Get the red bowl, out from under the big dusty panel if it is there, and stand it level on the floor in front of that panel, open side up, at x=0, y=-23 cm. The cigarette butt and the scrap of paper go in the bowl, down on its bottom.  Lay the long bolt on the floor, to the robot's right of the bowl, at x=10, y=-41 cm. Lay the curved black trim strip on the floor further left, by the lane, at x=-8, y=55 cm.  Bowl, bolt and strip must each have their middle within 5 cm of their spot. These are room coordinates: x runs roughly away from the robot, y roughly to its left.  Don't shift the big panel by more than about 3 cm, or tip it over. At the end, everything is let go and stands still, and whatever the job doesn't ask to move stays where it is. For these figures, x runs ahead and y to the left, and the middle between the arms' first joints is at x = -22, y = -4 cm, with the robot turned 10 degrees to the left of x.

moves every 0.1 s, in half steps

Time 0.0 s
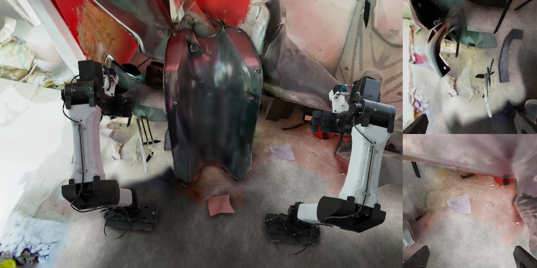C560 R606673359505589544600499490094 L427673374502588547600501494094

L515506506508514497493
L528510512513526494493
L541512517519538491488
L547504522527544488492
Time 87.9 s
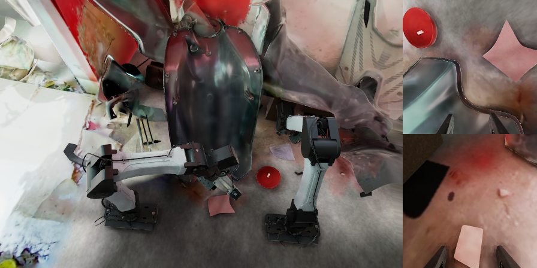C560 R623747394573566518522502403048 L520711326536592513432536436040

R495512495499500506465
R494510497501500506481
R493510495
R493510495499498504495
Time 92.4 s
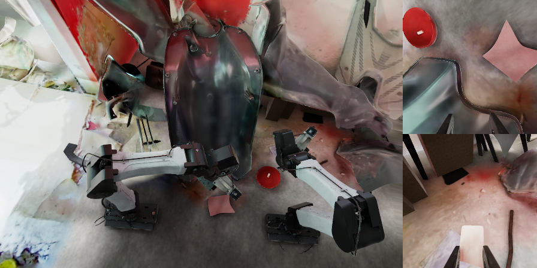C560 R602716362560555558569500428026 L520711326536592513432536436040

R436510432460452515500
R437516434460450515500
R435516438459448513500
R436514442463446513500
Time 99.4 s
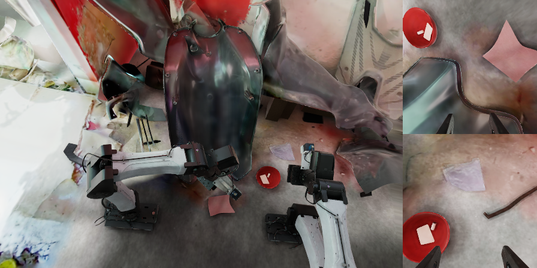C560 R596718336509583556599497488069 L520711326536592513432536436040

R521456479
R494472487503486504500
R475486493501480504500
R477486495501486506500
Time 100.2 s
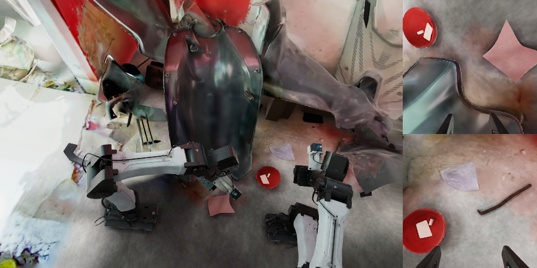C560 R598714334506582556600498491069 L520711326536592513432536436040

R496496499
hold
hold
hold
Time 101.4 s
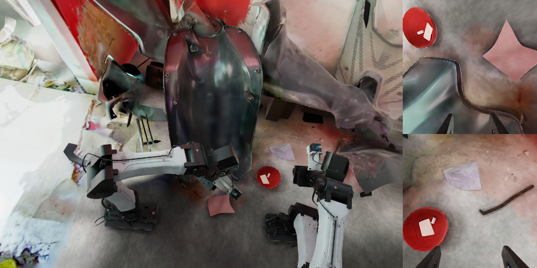C560 R597713334505582557600499493069 L520711326536592513432536436040

hold
hold
hold
hold
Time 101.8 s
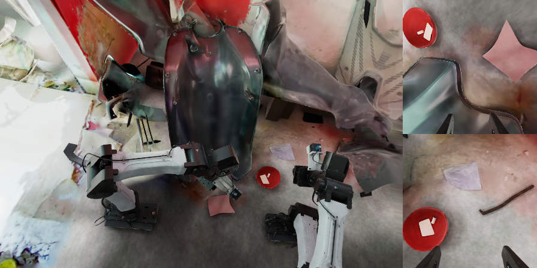C560 R597713334505582557600499493069 L520711326536592513432536436040

done
